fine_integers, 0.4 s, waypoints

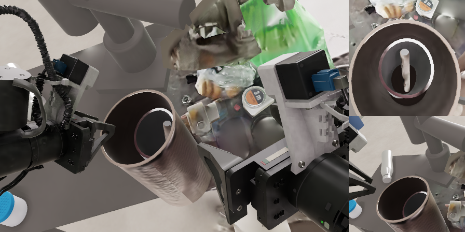R 180 -107 484, 61 74 -28, 65 -67 -37, 94. L 230 134 380, 57 -23 -78, -38 -92 -1, 31. Camera 19 -172 846, 42 34 -84, 16 -94 -30
18009,-10684,48423,-20037,-5053,-12385,9400,23040,13417,37978,28020,-5602,9743,3133

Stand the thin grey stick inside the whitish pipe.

18026,-10687,48429,-20022,-5044,-12414,9400,23247,13356,38171,27939,-5537,9878,3196
